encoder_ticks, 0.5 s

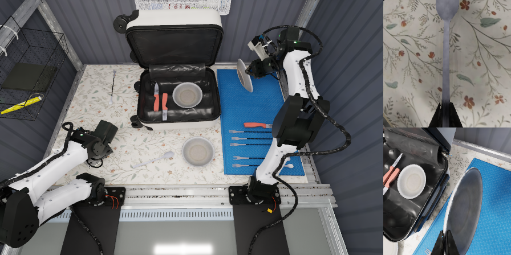R joints -10 106 105 -62 -35 -29, 446 -292 236, 47 49 -73, 52 -83 -22, 4. L joints -20 54 26 -54 -30 -61, 157 336 52, 28 43 -86, 70 -70 -12, 9. Camera -179 -47 827, 52 -1 -86, -1 -100 1
1931,3257,3242,1344,1654,1715,4,1823,2663,2341,1430,1712,1356,9

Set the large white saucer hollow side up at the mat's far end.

1967,3274,3118,1529,1810,1521,0,1823,2663,2341,1430,1712,1356,0
